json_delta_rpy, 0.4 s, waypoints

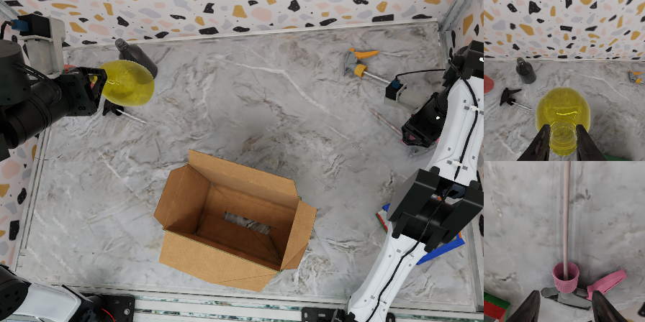R 432 -466 52, -5 17 -98, 75 -65 -15, 53. L 428 137 383, 75 -15 -64, -9 -99 13, 25. Camera 146 -210 844, 27 18 -95, 4 -98 -17

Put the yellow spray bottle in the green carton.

{"right": {"position": {"x": 0.2, "y": -0.1, "z": -0.2}, "rotation": {"roll": -0.1, "pitch": -0.1, "yaw": -0.1}, "grip": 0.58}, "left": {"position": {"x": -46.7, "y": -54.4, "z": 39.3}, "rotation": {"roll": 1.1, "pitch": -6.3, "yaw": -16.0}, "grip": 0.00}}
